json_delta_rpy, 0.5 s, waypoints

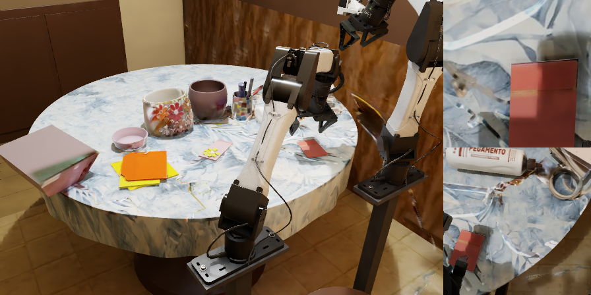R 273 -338 306, 44 3 -90, 1 -100 -3, 92. L 263 -178 72, 23 -5 -97, -33 -94 -3, 92. Camera -490 607 638, 73 -46 -51, -54 -84 0

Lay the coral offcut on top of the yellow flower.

{"right": {"position": {"x": 0.1, "y": -0.1, "z": -0.2}}, "left": {"position": {"x": -3.2, "y": -20.8, "z": -5.8}, "rotation": {"roll": -1.0, "pitch": 0.5, "yaw": -0.5}}}
